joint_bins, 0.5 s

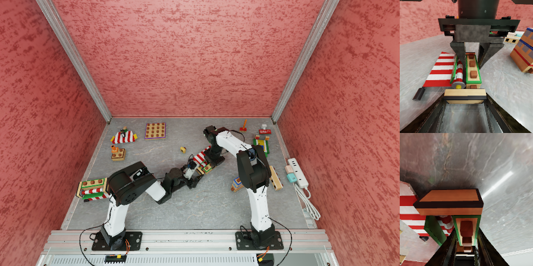R joints 24 124 96 -65 -9 74, 355 -112 32, -10 13 -99, -76 -65 -1, 31. L joints -47 119 37 63 3 1, 316 -40 31, 61 -72 -33, -76 -65 0, 63. Camera -122 -36 893, 63 -1 -77, -1 -100 1

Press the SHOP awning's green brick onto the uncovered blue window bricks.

128 128 128 128 128 128 48 128 128 128 129 128 128 137
